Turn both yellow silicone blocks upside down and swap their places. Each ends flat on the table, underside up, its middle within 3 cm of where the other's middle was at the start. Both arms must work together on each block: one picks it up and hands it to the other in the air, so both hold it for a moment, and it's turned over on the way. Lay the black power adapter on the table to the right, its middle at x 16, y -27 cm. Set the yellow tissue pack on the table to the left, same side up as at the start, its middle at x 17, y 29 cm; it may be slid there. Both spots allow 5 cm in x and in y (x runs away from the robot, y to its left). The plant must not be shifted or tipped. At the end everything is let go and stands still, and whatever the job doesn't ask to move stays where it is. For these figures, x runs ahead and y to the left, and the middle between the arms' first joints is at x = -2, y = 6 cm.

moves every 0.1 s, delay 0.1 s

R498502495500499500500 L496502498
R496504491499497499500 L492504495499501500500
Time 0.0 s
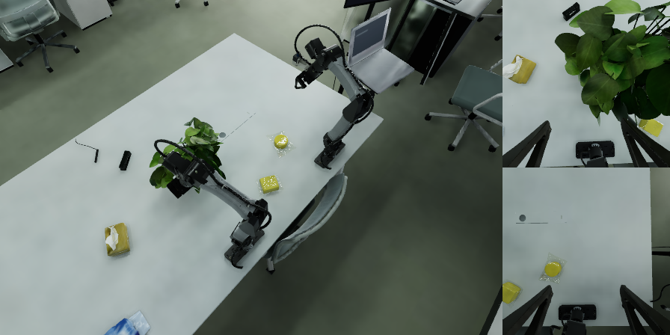C560 R565757519470590531571499571093 L436754380464587533568500574093

R492509480499494499500 L482509490499503499500
R489511470499492499500 L475514486498504498500
R488514463500490499500 L470518484499506498500
R488513463500490499500 L469518484499508498500
R488514464500490500500 L469517484501510499500
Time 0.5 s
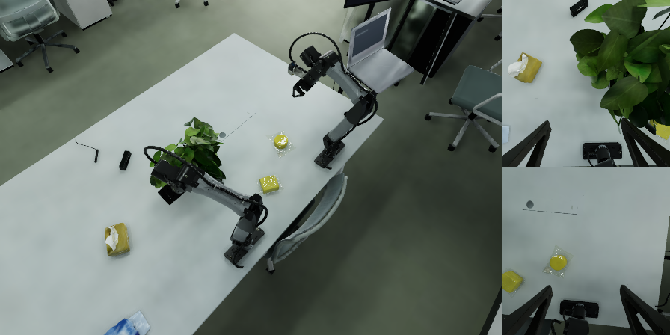C560 R560763508469592524561500579093 L427758374465588531567501574093

R487514466500491500500 L469516485501511499500
R487515465500491500500 L469515486502511500500
R487514466500491500500 L469514487502511501500
R487515466500491500500 L468512487503511502500
R487515467500491500500 L467510486503511503500
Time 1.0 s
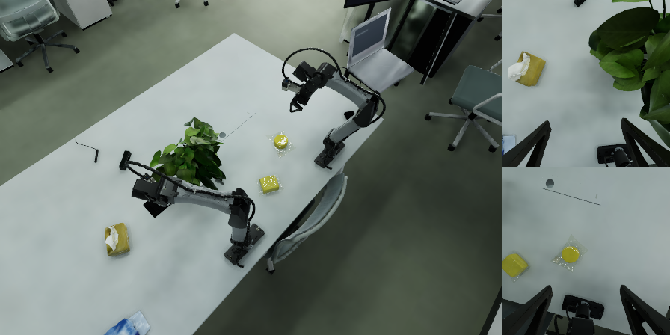C560 R555770492468593517546500589093 L414767365471590532571499570093

R487515466500491501500 L467509485504511503500
R487515466500491501500 L467510485504511503500
R487515466500491502500 L468511485504510504500
R486515467499492502500 L468512485504510504500
R486515467499492502500 L469512485505510504500
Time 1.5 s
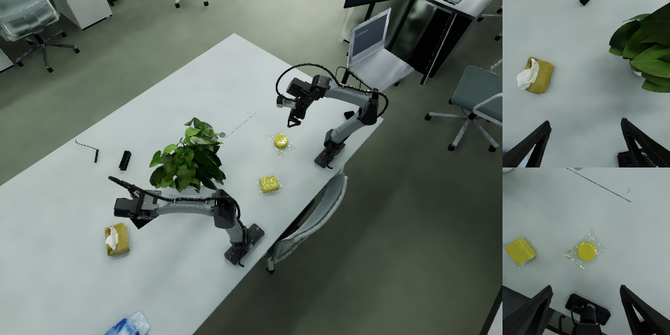C560 R550778477468594509529501596093 L401774356472589536577498564093

R485514467500492502500 L467512484505510504500
R485515466500491502500 L468513484505510504500
R484516466500491502500 L469513484505509504500
R484517466500492502500 L470514484505509505500
R484518465500492502500 L470514484506509505500
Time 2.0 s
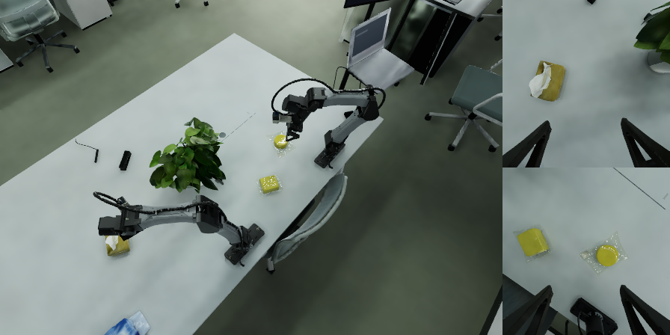C560 R545785461467594502512502599093 L387781348472587540582499558093

R484517465500492502500 L470514484506509505500
R483517465500492502500 L470515484506509505500
R483517465500492503500 L472516484506508505500
R484518464500492503500 L473517484506508505500
R484517464500492503500 L473517484506508506500
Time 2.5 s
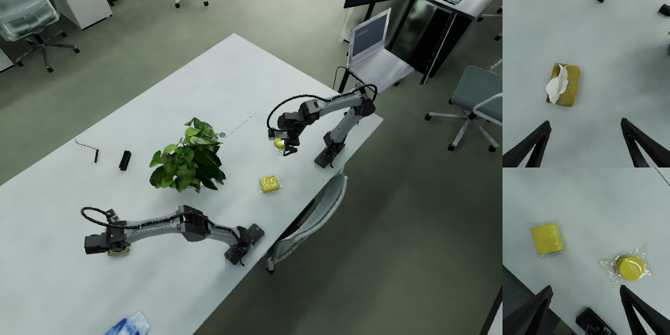C560 R540793446467594496496503600093 L374789339470584545586503552093

R483517463500492503500 L472517484506507507500
R483517463500492504500 L474519485507507507500
R484518463500492504500 L475520486507507507500
R484517465500493504500 L480522493506506506500
R485516468499494504500 L486522501506505504500
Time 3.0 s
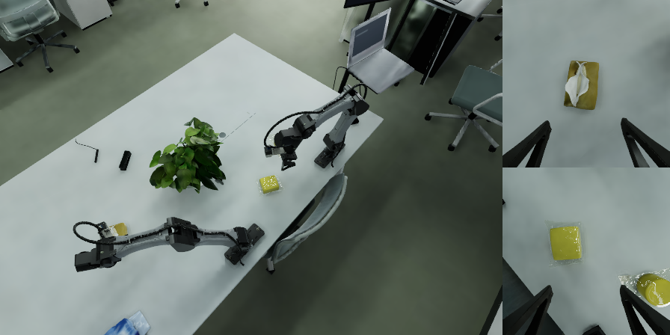C560 R536801430467594491481503598093 L362797331465580549588509547093

R487512475499496504500 L492517507505504502500
R488512483500498504500 L495515509505503501500
R489512488500499503500 L499515509505502499500
R491514492 L501515509505502498500
R493513493 L502512508505502498500
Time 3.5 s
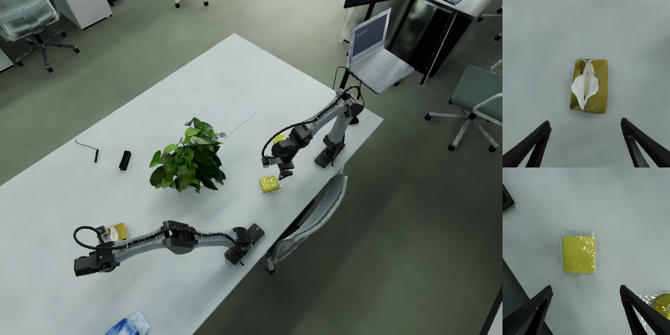C560 R532807422465593488475503597093 L358802330463578550588513545093

R494511494501499502500 L501509509505502498500
R496508496 L503509509505502498500
R496508498 L503509509505502497500
R496508499 L504509509505502497500
R496510499 L504507509504502497500
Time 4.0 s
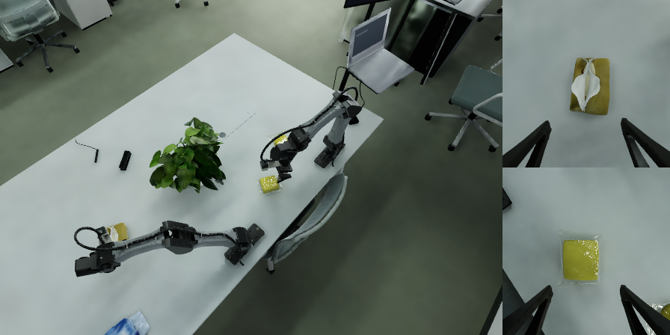C560 R530810420464592487474504596093 L358803330462578550588514545093

R497510499 L504507509504502497500
R498508500 L504506509505501497500
R498505500 L504507508504501497500
R499503501 L504507505503501497500
R499503501 L503504503
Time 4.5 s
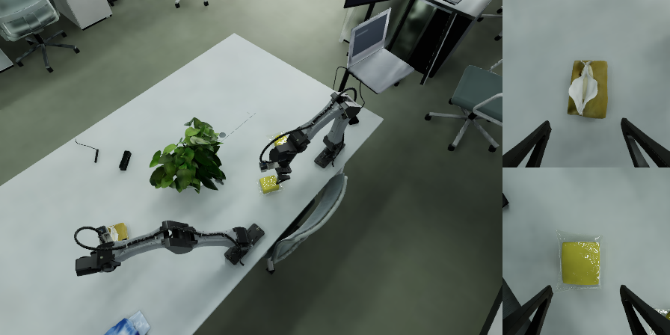C560 R529812419464592487474504596093 L358804332463577552589512545093

R500503501 L502501501
R500503501 L501498500
R500503501 L501498500
R500503501 L500498499
R501501500 L500498499
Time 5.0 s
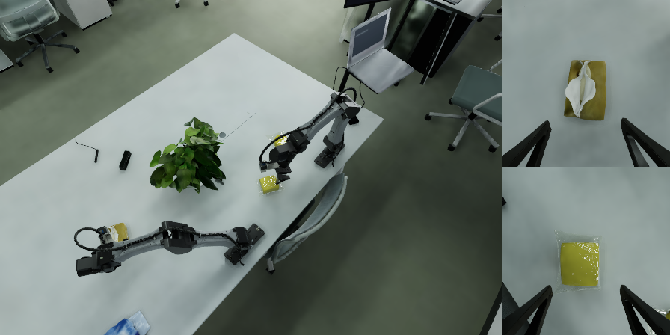C560 R529812420464592488474503597093 L358806332465577554589510544093

L500498500
L499497499
L499498499
L499498499
L499497499
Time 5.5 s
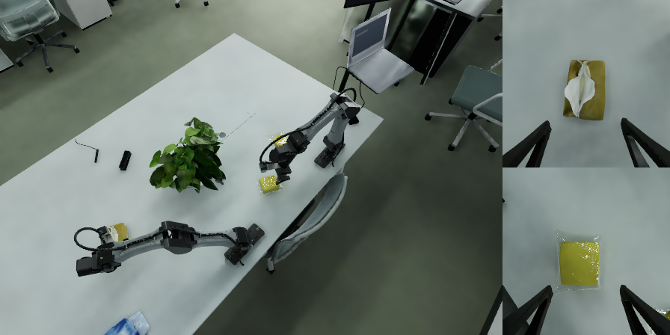C560 R529813420464592488474502596093 L358806332465577554589510544093

L499498499
L499498499
L499498499
L499498499
L499498499
L499498500
L499498499
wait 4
R499503497500500499500 L498504501
R498507494500499498500 L496508503500501500500
R494517488502499495500 L492519506500503500500
R491526483503499493500 L488529510500505499500
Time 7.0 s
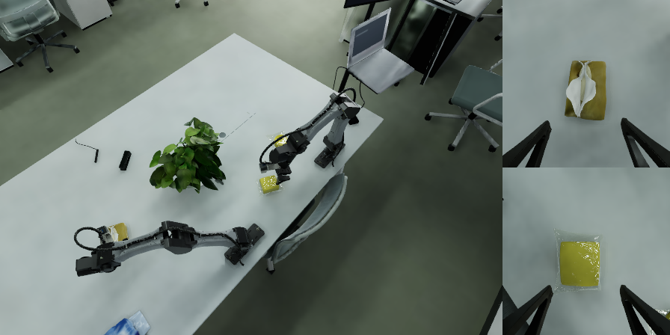C560 R530814419465593489473502596093 L358805332464577554589511544093

R487528484503500492500 L488540515500506497500
R486527488503502493500 L491544517500507496500
R486521492502503495500 L496541517501506496500
R488517494501503496500 L496535515500505497500
R491511496500502497500 L497528512500503497500
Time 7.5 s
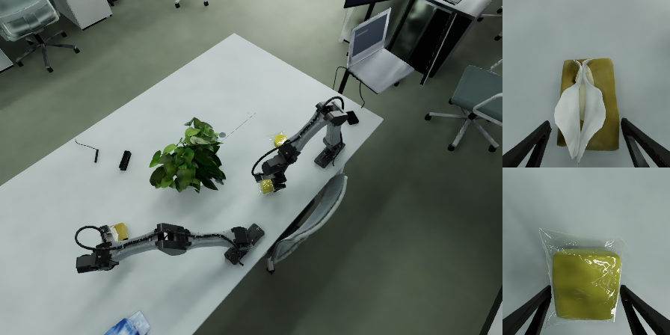C560 R527826415476597494472499596093 L354818338470577556592509537093

R492507496 L496524510500503498500
R493503497 L497519507
R494501497 L499515504
R494500497 L500512502
R494500497 L500510501
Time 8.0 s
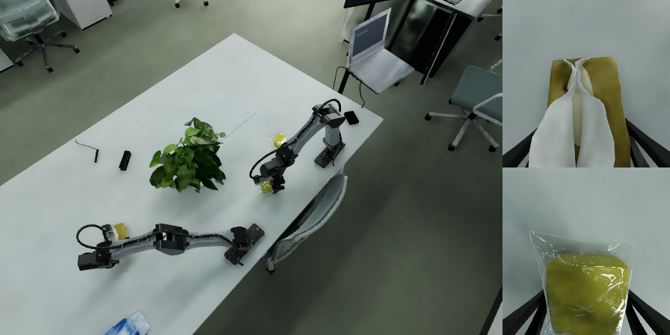C560 R526828415477597495472498596093 L353823341473578557594507535093

R495500496499502500494 L501510501500500498494
R495500496499502500494 L501510501500500498494
R496501497499502500488 L501510502500500498488
R498501500499501500488 L501509502500500498488
R500501500500501500488 L501508501500500498488
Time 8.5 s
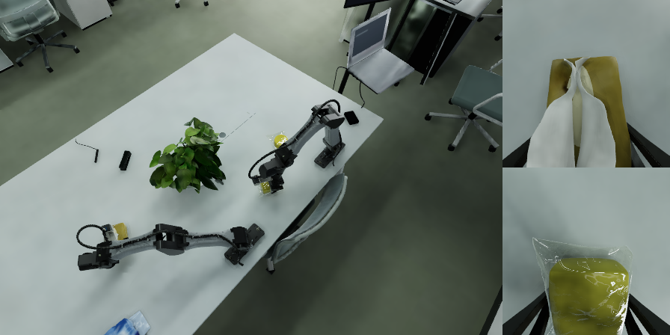C560 R525828414477597495473499596081 L352823341473578557594508535084

R500500499500500500488 L501508501500500498488
R500500499500500500488 L502508501500500498494
R500500500500500499488 L502508501500500498494
R500500500500500500488 L502508501500500498494
R500500500500500500488 L502508501500500498504
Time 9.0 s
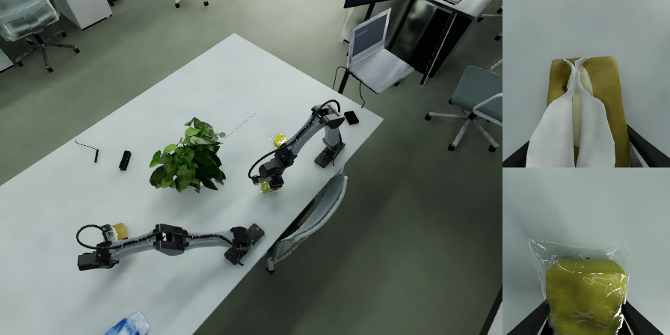C560 R524828414477597496474498597063 L352823341473577557594507535082

R500500499500500500488 L502508501
R500500500500500500494 L502507501
R500500500500500500494 L502507501
R500495500500500500494 L502502501
R500491500500500500504 L502497501
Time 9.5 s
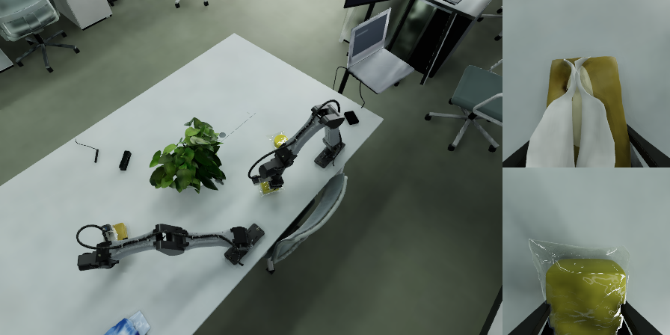C560 R524828414477597496474498597062 L352823341473577557594507535082

R500480501 L502486501500500500500
R500470501 L502475501499500502500
R501469501 L503472501499500504500
R502470502 L503469500499500505500
R504476503 L502469501499500505500
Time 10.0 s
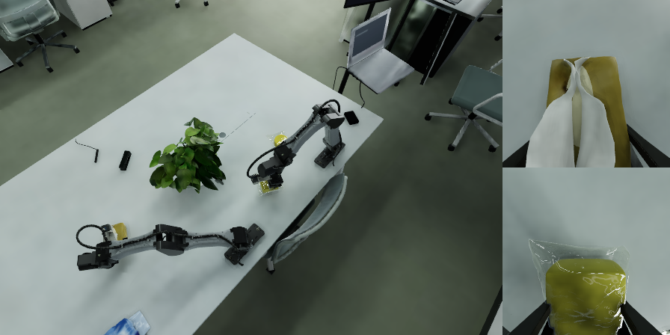C560 R524824414478597496474498597062 L352823341473577557594507534082

R504482503 L500469500499500505500
R503486502 L499469499499500505500
R501487501 L499469499499500505500
R500486501 L499469499499500505500
R499488500 L499469499499500505500
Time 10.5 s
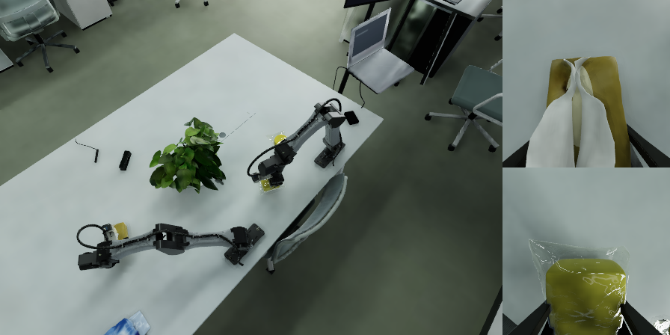C560 R525821415479598497474497597062 L353823341473578557594507534082

R499491500 L499470499499500505500
R499497500 L498472499499500505500
L498481499500500504500
L500493500
L500503500
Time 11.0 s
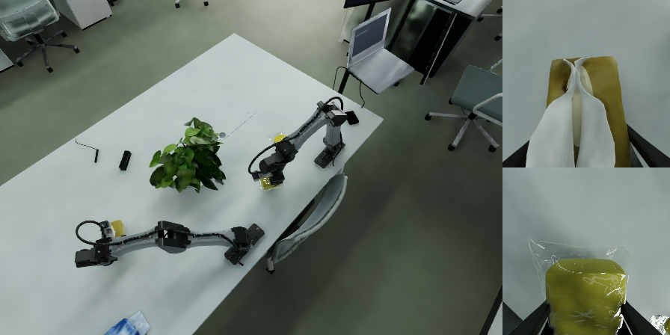C560 R525818414477597496474498597062 L352815341469577556593512534082

L500506500
L499503500
L499503500
L499503500
L500503500
L500503500
L500503501
L500503501
L500503501
L500503501
L500503501
L500503501
L500503500
L500502500
L500502500
L500502500
R502499503497501501500 L504500502500501499500
R503498506495503502500 L509499503500502499500
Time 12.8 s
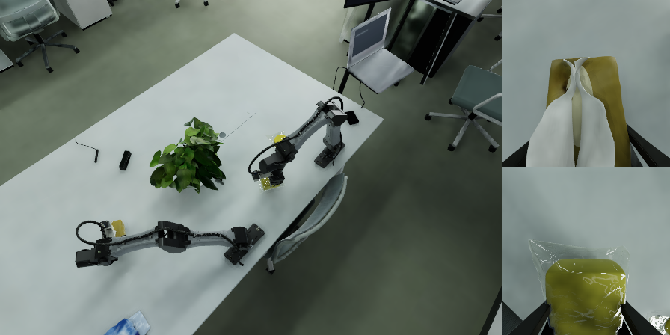C560 R524818414477597495474498597062 L353815341470577557593512534082

R508495514490506505500 L521495507500505498500
R512489518485509508500 L530486509500507498500
R510483518480512511500 L534471511500509502500
R504481513477513512500 L534460513500510505500
R498482508475513512500 L536462515500511506500
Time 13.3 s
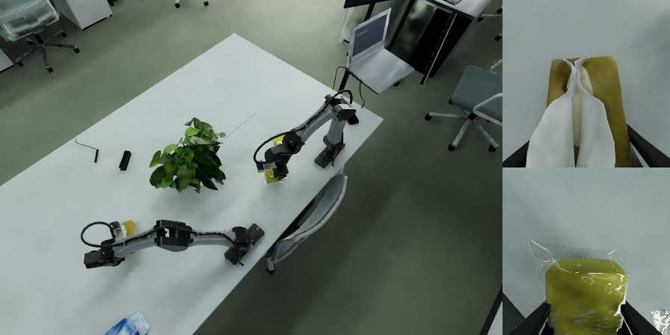C560 R529817423471595486484509598062 L364820344481578559596502528082

R495483505474512511500 L536470517500511505500
R492481503473511510500 L538480517500511503500
R489478501473510510500 L539484517499511503500
R486475501472509510500 L539485516499511504500
R486475500472509510500 L539483514499510505500
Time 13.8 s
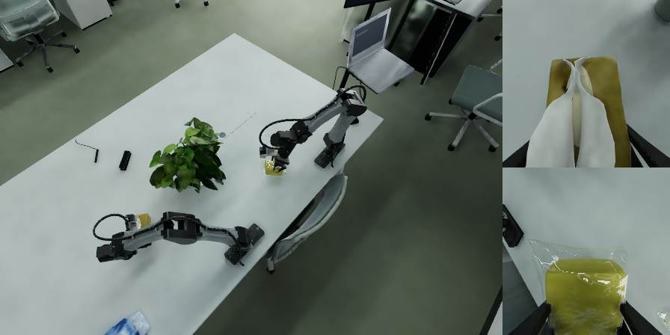C560 R528812429457584467499536593062 L380816350489578562599501516082

R487475501471508510500 L538482513499510505500
R488474501471507510500 L538483512499510505500
R489473503470506510500 L538485512500511505500
R489472503470506511500 L540486513500511504500
R490471503470505511500 L541487513500511504500
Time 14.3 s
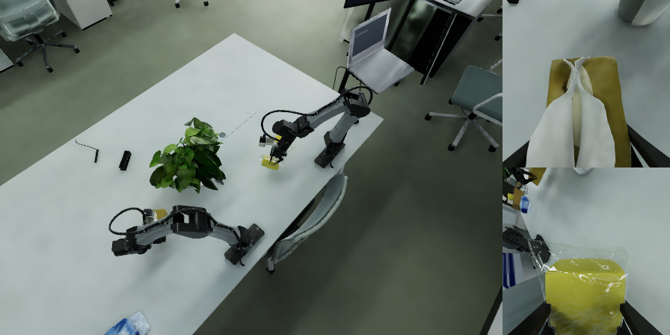C560 R524807434445568451510563577062 L396814356496577563600503503082

R491469503471505511500 L541487514500510504500
R490465504471504512500 L541488515500510504500
R490462505471504512500 L541490515500510503500
R490458505471504512500 L541492515500510503500
R491457504471503512500 L542493515500509502500
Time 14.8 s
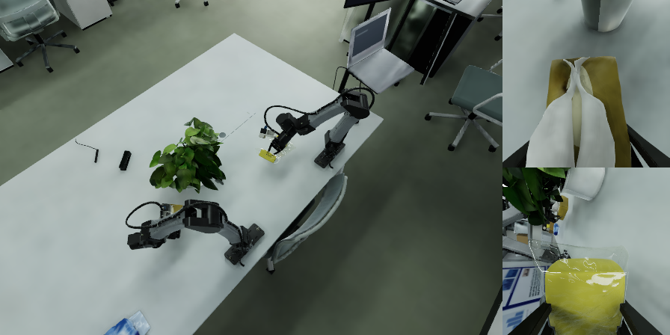C560 R521800439433545441513585550062 L413813361503577564599504491082

R492455503471502511500 L542493514500509502500
R492454503471501510500 L542492514499509503500
R492450499471501510500 L542492513500509503500
R492447496471500511500 L543492512500509503500
R493447491471500511500 L543492510500509503500
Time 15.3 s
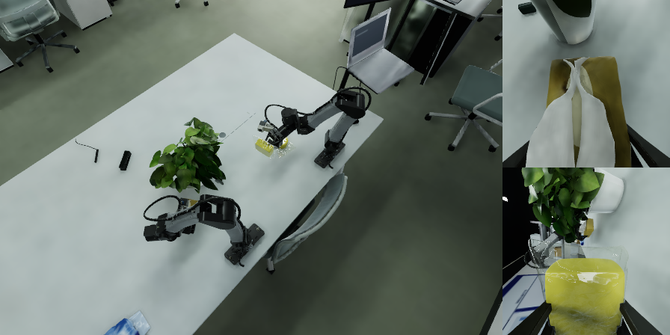C560 R516787442425518436508598517062 L430813368508577564598507479082

R493447489472500511500 L544492510500509502500
R496454489477499510500 L544493511500509502500
R498461491481500509500 L545494511501510501500
R499470496488501508500 L546496512501510500500
R500478498493501507500 L546497513500511499500
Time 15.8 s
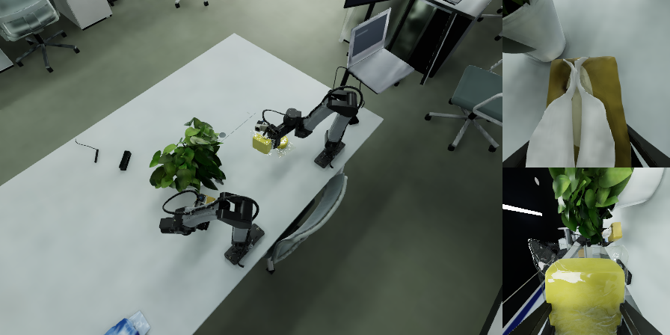C560 R512775439425495434503599489062 L446811373512577563594512467082

R500484499496501506500 L546499517499511497500
R500487499498501505500 L545501519499511495500
R499489499498501505500 L542504520497509493500
R499490499499501505500 L538506522496508492500
R499492499499501504500 L531509522495506493500
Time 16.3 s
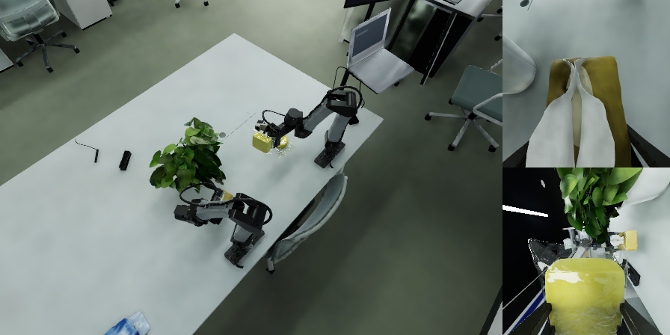C560 R512772439425491435501599485062 L463813381526577558585510449082

R500494500500501503500 L525511519495503494500
R500496500 L515509512495499496500
R500498500 L508512507496497497500
L503515503497497498500
L502517501497497498500
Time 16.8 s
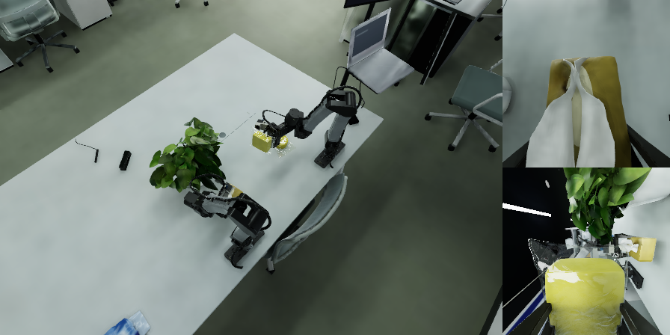C560 R512770439424488436497599485062 L472817388534577554581504442082

L502514500497498499500
L500510500
L500509500
L500510499
L501510498
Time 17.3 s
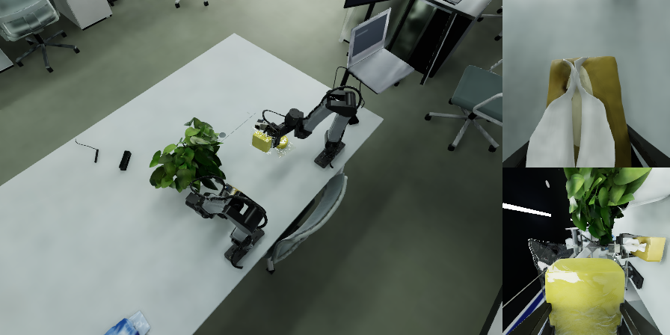C560 R512770439424488436497599485062 L472822389534577553582503443082

L500508498
L500506497
L501507497
L501507496
L501507496497499499500
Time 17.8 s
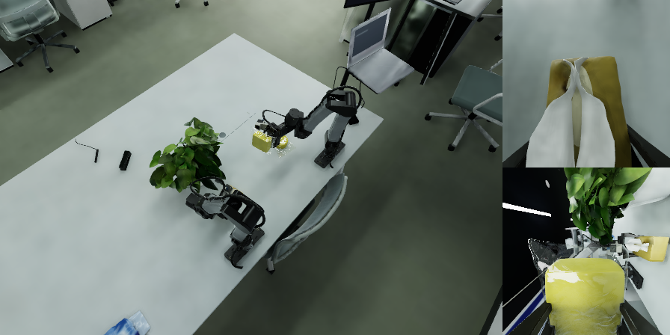C560 R512770439424488436497599485062 L472824389534577554582503443082

L501506495496499499500
L502506494496499500500
L502506493495499500500
L502506493495499500500
L501506493495499500500
L501506493495499500500
L502506493495499500500
L502506493495499500500
L501506493495499500514
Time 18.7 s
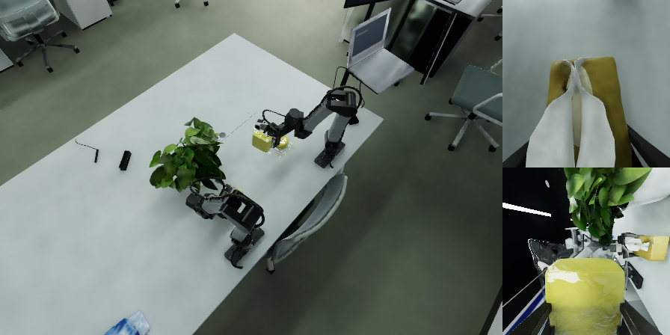C560 R512770439424488436497599485062 L472824390535576555582504443082

L502506493495499500512
L501505494495499500508
L500501497
hold
hold
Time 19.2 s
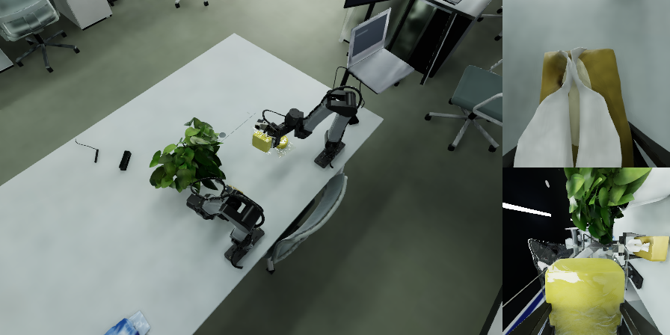C560 R512770439424488436497599485062 L472826388534578552583502444092

L501498501
L501498501
L499490499502500501500
L497483497503500502500
L494471494506499507500
L491462492509498512500
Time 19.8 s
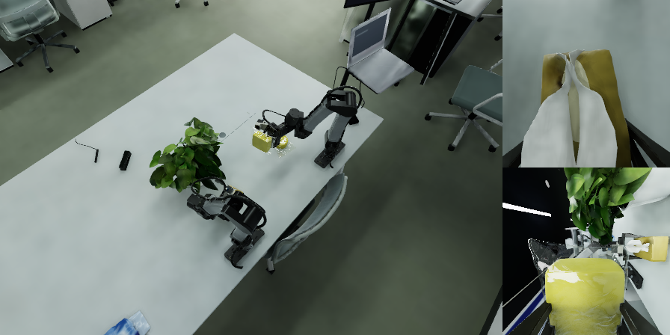C560 R512770439424488436497599485062 L472824387533579552583502444092

L490456491509498513500
L492454490508499512500
L497456494506498504500
L504458497505496497500
L515468507507493489500
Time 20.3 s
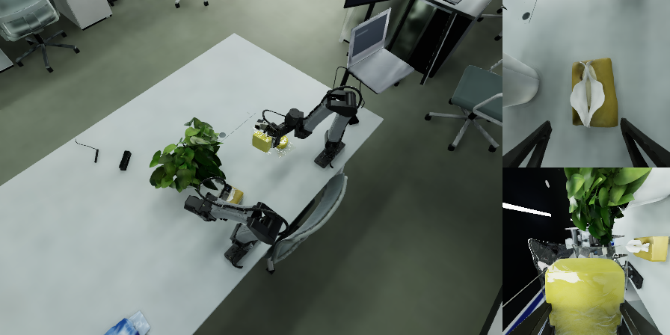C560 R512770439424488436497599485062 L468807384518578560584520450092

L522475515509489483500
L529482523512488480500
L533486527514487478500
L534490530516489479500
L531489532519490480500
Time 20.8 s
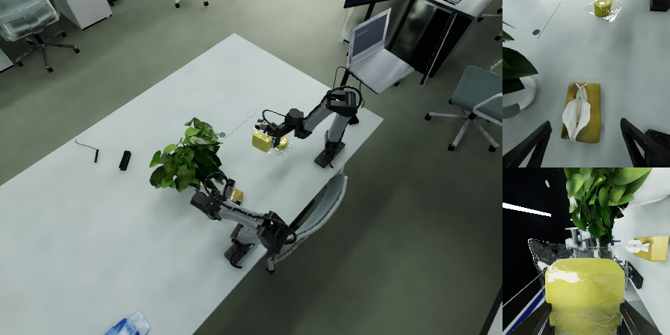C560 R512770439424488436497599485062 L479801388524569568591507460092

L527485535521494483500
L525481538523497485500
L522475540524499487500
L521471541525500489500
L518464541526499491500
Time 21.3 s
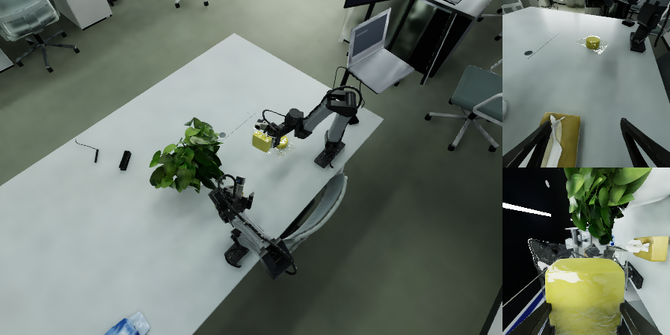C560 R512770439424488436497599485062 L494801398536550579592495461092

L517459541527498493500
L513454540528496494500
L510451539529495494500
L505448539529495493500
L503447538529495493500
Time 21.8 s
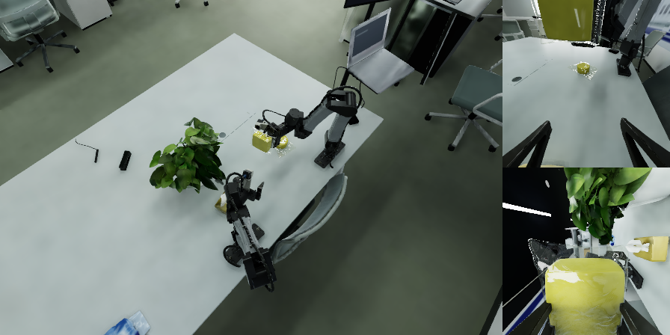C560 R512770439424488436497599485062 L506795409545528585589491456092

L499442537530496494500
L497438535532497494500
L492436533532499495500
L491435529532500496500
L492435522531501498500
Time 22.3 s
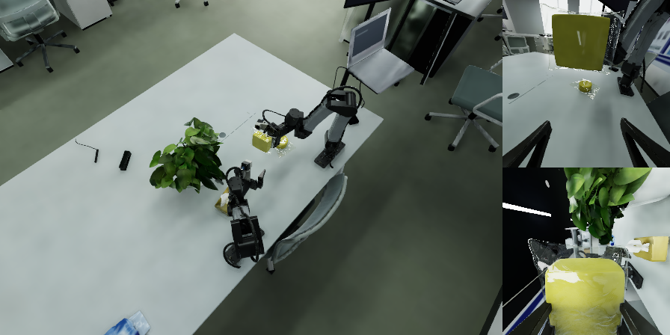C560 R512770439424488436497599485062 L507790422546512588589486456092

L496437518529501500500
L499447514525501500500
L500457512520501501500
L500464510517501501500
L501467508516500501500
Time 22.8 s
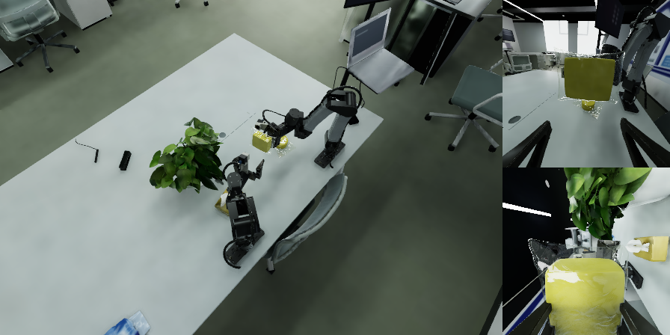C560 R512770439424488436497599485062 L505780429546495588588490453092

L502470507514500502500
L503474507512500502500
L503474508512499502500
L502477508511498502500
L499479505510498502500
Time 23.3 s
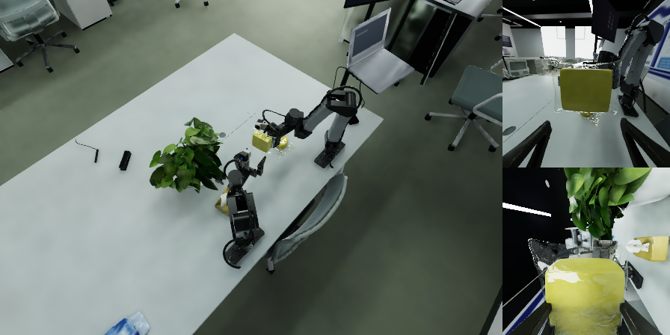C560 R512770439424488436497599485062 L508778432549492587586491450092

L497478503510497502500
L496478503510497502500
L496478503510497502500
L496479502510498502500
L497481501510498502500
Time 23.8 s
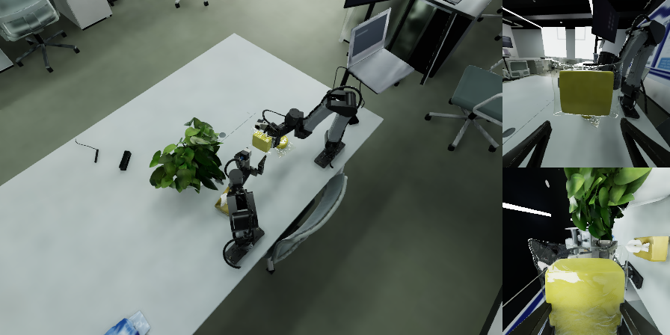C560 R512770439424488436497599485062 L508776433548491587587492451092

L498485500508499501500
L499491500505499501500
L499496500
hold
L500503501
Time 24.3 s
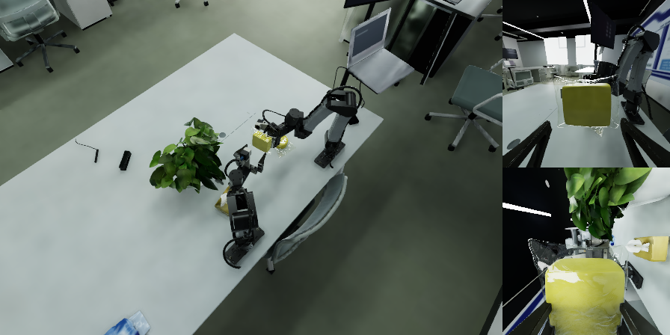C560 R512770439424488436497599485062 L507771433547484587587497452092

L500503501
L500503501
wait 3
L501503502
L502504504498501500500
L506506508497502500500
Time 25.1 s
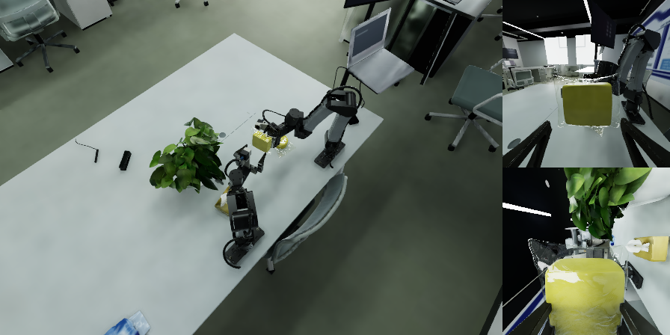C560 R512770439424488436497599485062 L507772433547484587588497452092

L509506512497504500500
L512506515497505499500
L512506516497505499500
L513502514499505500500
L512498512500504500500
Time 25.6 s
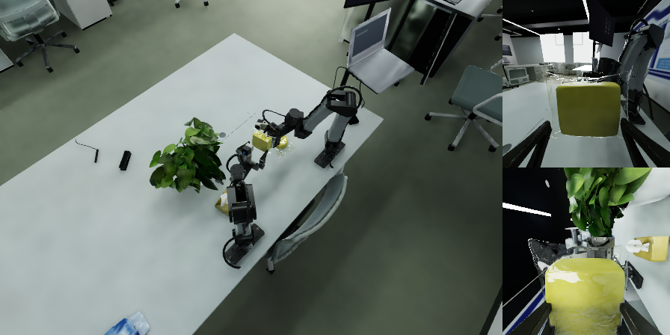C560 R512770439424488436497599485062 L510774439551486585585496448092

L511498509500504500500
L507500505
L506502505
L506503505499502500500
L508502507
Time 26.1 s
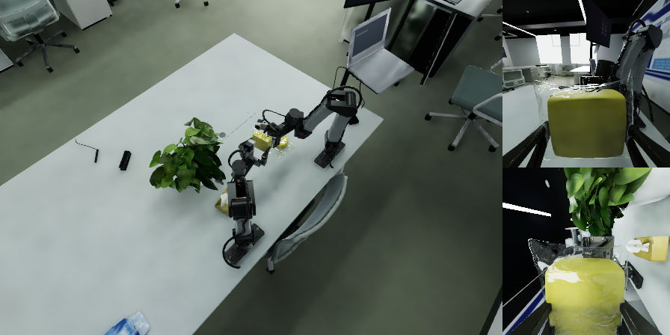C560 R512770439424488436497599485062 L513772443554485583584497445092

L506502506499502500500
L505502505
L504503504
L504503503
L503503502
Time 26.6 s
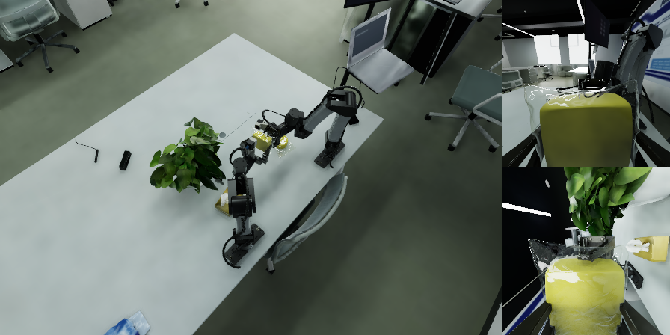C560 R512770439424488436497599485062 L515772445555485582583497444092

L502503501499501500494
L502504501498501500494
L502504500498501500488
L502503500499501500488
L502503500499501500488
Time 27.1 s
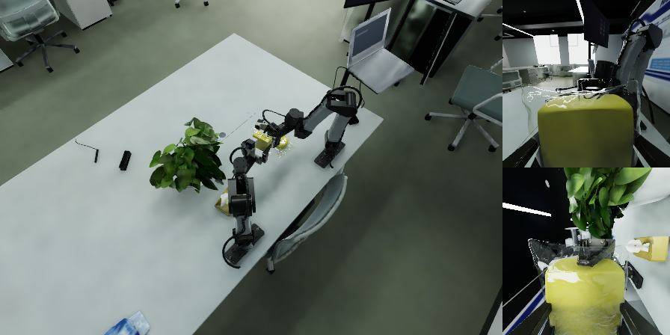C560 R512770439424488436497599485062 L515772445555485582583497444081

L501503500499501499488
L501503500499501499488
L501503500499501499488
L501503500499501500494
L501503500498501500494
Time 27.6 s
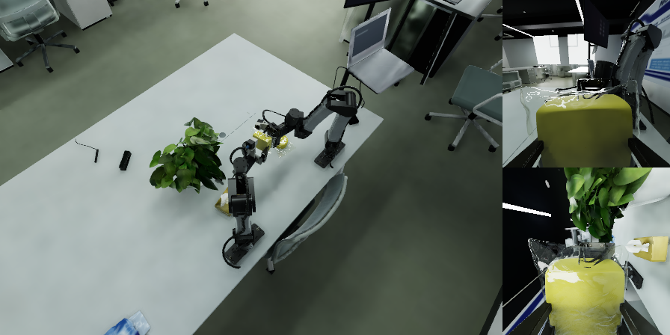C560 R512770439424488436497599485062 L516772445555484582583497444072

L501503500498501500494
L501503500498500500504
L500503500
L500503500
L500503500
L500503500
L500503500
L500503500
R500499500500500500532 L500503500
R500499500500500500532 L500502500
R500500500500500500519
